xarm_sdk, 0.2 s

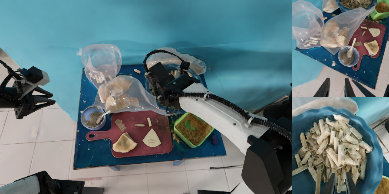R 370 -124 130, 54 -27 -80, -35 -93 8, 17. L 260 296 237, 37 -59 -72, -85 -53 0, 23. Camera 29 -20 735, 46 3 -89, 6 -100 0
right.set_servo_cartesian([370.2, -123.8, 129.8, 174.2, -36.8, -17.2])
right.set_gripper_position(157)
left.set_servo_cartesian([260.2, 295.7, 237.0, -180.0, -44.3, -58.0])
left.set_gripper_position(212)

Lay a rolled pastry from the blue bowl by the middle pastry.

right.set_servo_cartesian([373.9, -123.2, 127.2, 174.3, -36.9, -17.2])
right.set_gripper_position(155)
left.set_servo_cartesian([259.9, 295.6, 237.0, -180.1, -44.3, -58.0])
left.set_gripper_position(217)
